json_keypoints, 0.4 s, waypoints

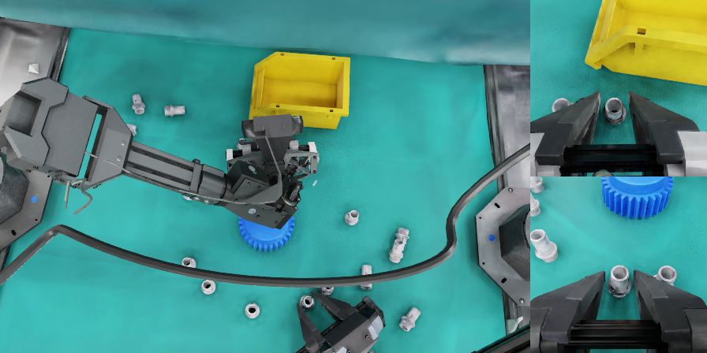R -132 -92 27, 67 56 -48, 65 -76 2, 26. L 151 3 34, 82 15 -55, 19 -98 1, 26. Camera -214 -18 801, 36 2 -93, 10 -100 1
{"right": {"points": [-212.7, -159.7, 85.5, -147.2, -74.7, 26.9, -117.2, -109.7, 27.8]}, "left": {"points": [53.1, -15.7, 99.9, 155.8, -19.7, 33.8, 147.1, 25.5, 33.5]}}

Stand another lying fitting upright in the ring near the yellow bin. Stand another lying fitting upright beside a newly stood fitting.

{"right": {"points": [-213.9, -157.2, 89.3, -149.2, -70.6, 32.0, -118.3, -106.7, 32.2]}, "left": {"points": [53.1, -15.7, 99.9, 156.1, -20.8, 33.8, 146.9, 26.6, 33.5]}}
